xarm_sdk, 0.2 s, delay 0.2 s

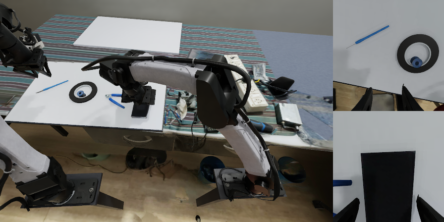R 325 75 81, 39 -9 -92, -14 -99 4, 83. L 367 433 188, 21 2 -98, 8 -100 0, 40. Camera -82 -1 561, 59 -5 -81, -4 -100 3
right.set_servo_cartesian([325.1, 74.9, 80.5, 177.6, -23.5, -7.1])
right.set_gripper_position(766)
left.set_servo_cartesian([367.2, 432.8, 188.0, -179.8, -12.4, 4.7])
left.set_gripper_position(371)

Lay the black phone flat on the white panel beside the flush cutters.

right.set_servo_cartesian([323.6, 74.1, 144.3, 184.6, -26.4, -10.1])
right.set_gripper_position(776)
left.set_gripper_position(373)
